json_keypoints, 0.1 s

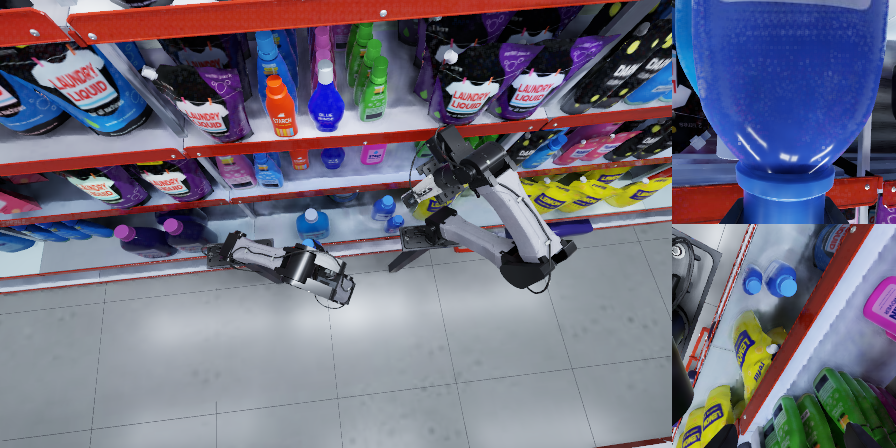R 105 -261 521, 27 7 -96, 83 48 27, 65. L 23 98 248, 85 28 -44, -33 94 -4, 41. Camera -215 23 1288, 28 -2 -96, -9 -100 0
{"right": {"points": [72.0, -268.9, 635.6, 69.5, -281.4, 509.0, 140.4, -240.5, 532.1]}, "left": {"points": [-78.8, 65.3, 300.9, 13.5, 127.1, 246.3, 33.4, 69.8, 248.9]}}

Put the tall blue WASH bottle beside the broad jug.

{"right": {"points": [72.2, -268.8, 635.7, 69.6, -281.3, 509.0, 140.3, -240.4, 532.0]}, "left": {"points": [-85.3, 46.5, 298.6, 19.9, 79.6, 250.4, 24.0, 60.0, 250.0]}}
